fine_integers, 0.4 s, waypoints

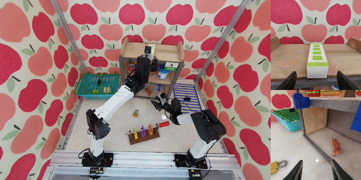R 401 -87 123, 68 71 -17, 72 -69 -2, 52. L 479 -10 466, 98 -20 2, -20 -98 1, 70. Camera -94 55 867, 62 1 -78, 2 -100 0
40107,-8713,12325,-19134,-8026,-15957,5237,47874,-1037,46596,20919,-2060,21293,6978

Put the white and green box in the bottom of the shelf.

42157,-12180,7814,-20294,-6919,-16751,5210,47907,-1194,46239,21085,-2138,21241,6982
